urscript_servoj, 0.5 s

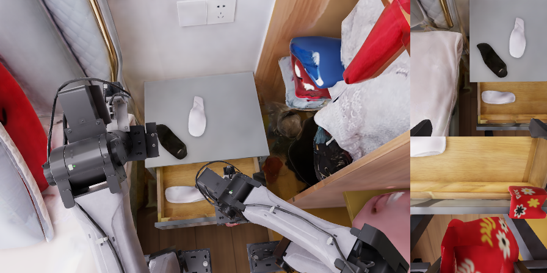R joints 47 76 46 -63 2 46, 125 -24 71, -3 -5 -100, 2 -100 5, 55. L joints 13 76 100 -83 7 12, 276 205 325, 50 1 -86, 0 -100 -1, 92. Camera 44 54 844, 39 -2 -92, -10 -99 -2
servoj([0.8199, 1.3186, 0.8112, -1.1052, 0.0286, 0.8096]) # right
rq_move(102) # right
servoj([0.2237, 1.3251, 1.7390, -1.4554, 0.1186, 0.2030]) # left
rq_move(0) # left

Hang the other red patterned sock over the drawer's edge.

servoj([0.7624, 1.4504, 0.6748, -0.7948, 0.0085, 0.7588]) # right
rq_move(114) # right
